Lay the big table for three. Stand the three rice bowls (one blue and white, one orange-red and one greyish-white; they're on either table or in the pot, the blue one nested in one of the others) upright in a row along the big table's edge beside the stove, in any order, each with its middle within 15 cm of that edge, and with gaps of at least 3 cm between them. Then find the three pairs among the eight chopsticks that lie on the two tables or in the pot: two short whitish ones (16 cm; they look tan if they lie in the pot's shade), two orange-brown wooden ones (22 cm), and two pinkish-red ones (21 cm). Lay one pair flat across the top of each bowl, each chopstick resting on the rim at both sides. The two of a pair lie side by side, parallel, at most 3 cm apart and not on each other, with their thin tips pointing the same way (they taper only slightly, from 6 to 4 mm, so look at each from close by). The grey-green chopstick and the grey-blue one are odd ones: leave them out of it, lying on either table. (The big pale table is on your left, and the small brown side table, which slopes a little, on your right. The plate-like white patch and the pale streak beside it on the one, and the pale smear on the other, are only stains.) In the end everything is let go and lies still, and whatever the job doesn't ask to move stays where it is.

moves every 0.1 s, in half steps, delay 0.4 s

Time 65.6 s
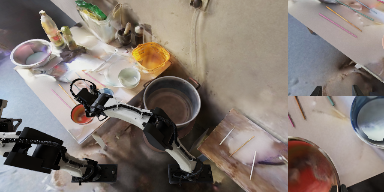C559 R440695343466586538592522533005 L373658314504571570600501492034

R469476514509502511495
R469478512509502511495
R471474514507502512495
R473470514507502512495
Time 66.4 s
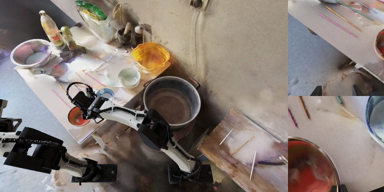C559 R435699343465585539591521534005 L373658314504571570600501492034

R481464513507502512495
R481464513507502512495
R481464513507502512495
R483466513507502512495
R487474509505502508495
R494484504
R496490504
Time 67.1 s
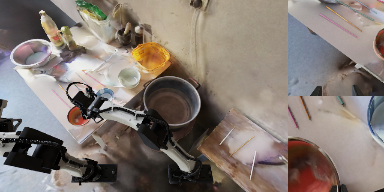C559 R434699343465585539591522534005 L373658314504571570600501492034

R500496502
hold
hold
hold
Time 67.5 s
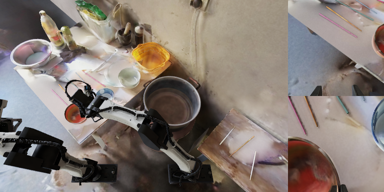C559 R432696345461582542590525535005 L373658314504571570600501492034

R502506500
R502512500
R502516500500500496495
R502522500
R504528500498500494495
R502528500498500494495
R502528500498500494495
R504526500
R504520500
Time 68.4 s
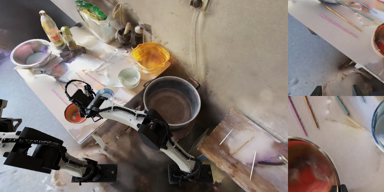C559 R432696345462582542591525534005 L373658314504571570600501492034

R504520500498500496495
R504524500
R506528498498500494495
R506530498497500492495
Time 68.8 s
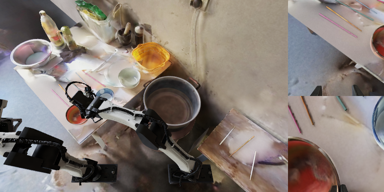C559 R432699345463583541591523534005 L373658314504571570600501492034

R506532498497500492495
R506530498498500494495
R506526498498500494495
R506524498498500494495
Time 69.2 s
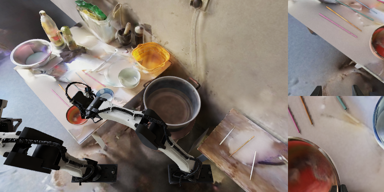C559 R432700345464584541591523534005 L373658314504571570600501492034

R506526498498500494495
R506530498498500494495
R506530498498500494495
R506528498498500494495
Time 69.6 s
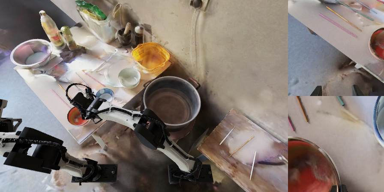C559 R432703345465585540592521534005 L373658314504571570600501492034

R506532498495500492495
R508538495495500492495
R510540495495500490495
R516546493495500488495
